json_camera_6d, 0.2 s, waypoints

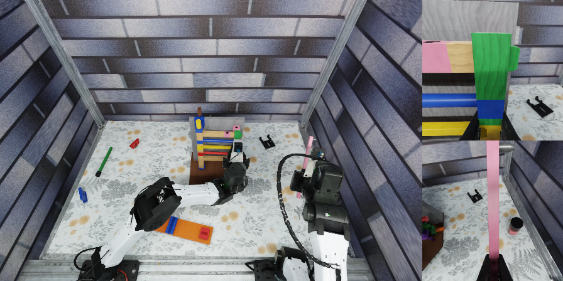R 312 106 706, 22 -29 93, 97 19 -17, 10. L 101 26 877, 6 -77 63, 100 5 -3, 22. Camera 875, 0 -64 -77
{"right": {"position": [0.312, 0.106, 0.706], "rotation": [0.130, -0.938, -0.321, 0.968, 0.191, -0.165], "gripper": 0.010}, "left": {"position": [0.101, 0.026, 0.877], "rotation": [0.008, -0.634, -0.774, 0.998, 0.054, -0.034], "gripper": 0.022}}

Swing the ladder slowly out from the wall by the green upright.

{"right": {"position": [0.312, 0.106, 0.706], "rotation": [0.131, -0.940, -0.316, 0.968, 0.190, -0.163], "gripper": 0.000}, "left": {"position": [0.101, 0.038, 0.861], "rotation": [0.006, -0.632, -0.775, 0.979, 0.161, -0.123], "gripper": 0.020}}
